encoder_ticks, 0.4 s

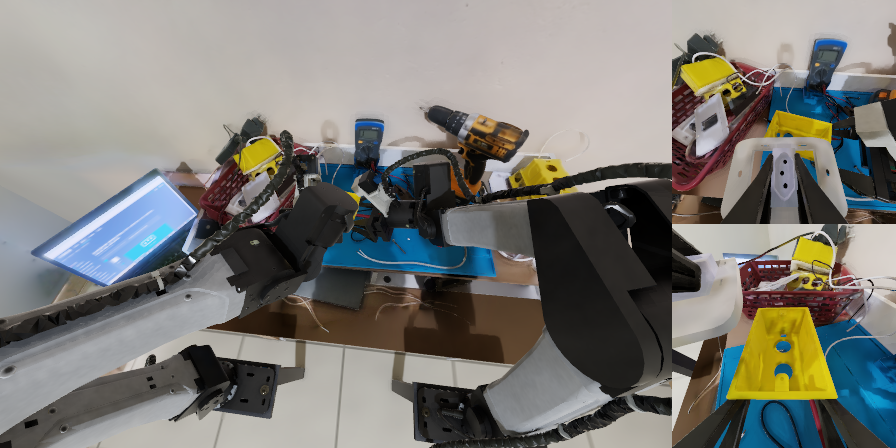R joints 15 109 50 14 -52 -35, 358 5 69, 21 88 -43, 97 -25 -5, 65. L joints -43 75 42 -12 -37 -32, 318 75 154, 83 5 -55, 8 -100 2, 22. Camera 54 -8 561, 48 9 -87, 11 -99 -5
2223,3287,2614,2208,1455,1645,65,1564,2896,2531,1913,1628,1686,22

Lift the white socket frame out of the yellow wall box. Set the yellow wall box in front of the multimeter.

2268,3348,2590,2490,1792,1926,59,1572,2899,2461,1989,1675,1741,11
